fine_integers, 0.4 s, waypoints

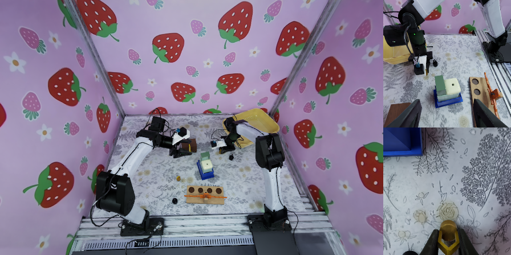R 408 -135 26, -7 33 -94, 98 19 -1, 23. L 295 76 251, 0 -91 -42, -100 0 1, 65. Camera -128 76 911, 64 -2 -77, -3 -100 0
40808,-13461,2607,-18117,-22013,-3095,2256,29542,7619,25118,15208,-15136,9684,6499

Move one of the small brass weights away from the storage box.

40974,-13460,3170,-18167,-22072,-3215,1496,29551,7619,25110,15233,-15144,9674,6522
